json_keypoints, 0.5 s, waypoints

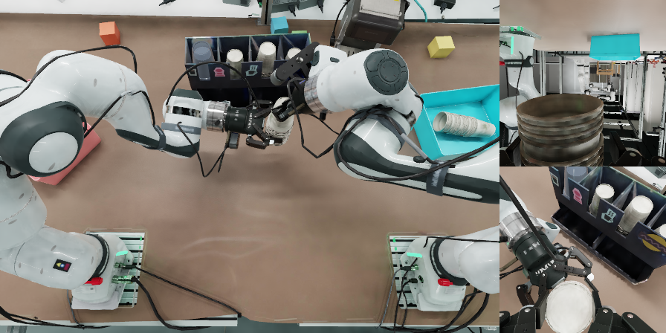R 365 -22 353, 35 31 -88, 66 -75 0, 51. L 360 -37 237, -15 -99 0, 99 -15 0, 88. Camera -34 79 1033, 32 -2 -95, 0 -100 2
{"right": {"points": [323.2, -59.4, 459.4, 341.4, 4.4, 353.3, 388.5, -48.6, 353.2]}, "left": {"points": [378.5, 81.4, 237.2, 413.6, -45.4, 236.9, 307.2, -29.1, 236.9]}}

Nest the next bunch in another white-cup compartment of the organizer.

{"right": {"points": [324.4, -58.6, 460.5, 355.7, -9.6, 354.3, 376.4, -32.9, 354.2]}, "left": {"points": [378.6, 81.3, 237.2, 413.6, -45.4, 237.0, 307.3, -29.2, 237.0]}}
